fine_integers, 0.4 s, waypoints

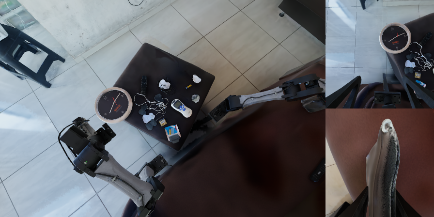R -331 -763 107, -23 -30 -92, -93 35 11, 46. L 278 360 297, 44 2 -90, 2 -100 -1, 92. Camera 61 166 963, 20 -16 -97, -63 -78 0
-33145,-76331,10738,15940,-22581,1666,4559,27776,35953,29688,-30487,-343,-7125,9200

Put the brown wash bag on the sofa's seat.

-33778,-76646,9085,15609,-22836,1594,3508,27775,35949,29692,-30488,-341,-7128,9200
